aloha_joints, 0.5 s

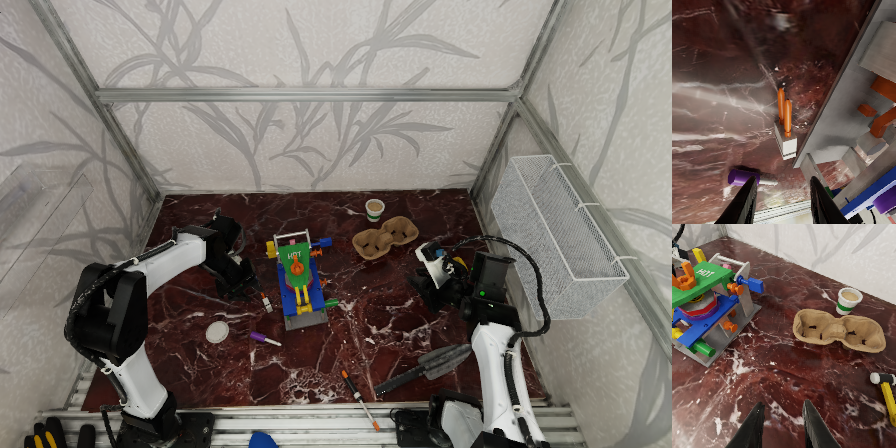R joints -15 56 40 -29 -45 -36, 282 -259 201, 67 55 -50, 64 -77 1, 30. L joints -15 105 72 -54 24 -42, 307 146 74, -7 -40 -91, 46 -82 33, 39. Camera -121 -72 892, 63 0 -78, -1 -100 0
[-0.260, 1.828, 1.257, -0.947, 0.421, -0.740, 0.41, -0.262, 0.970, 0.691, -0.509, -0.782, -0.621, 0.32]

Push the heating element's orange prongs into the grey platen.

[-0.267, 1.838, 1.267, -0.968, 0.400, -0.746, 0.40, -0.262, 0.970, 0.691, -0.509, -0.782, -0.621, 0.32]
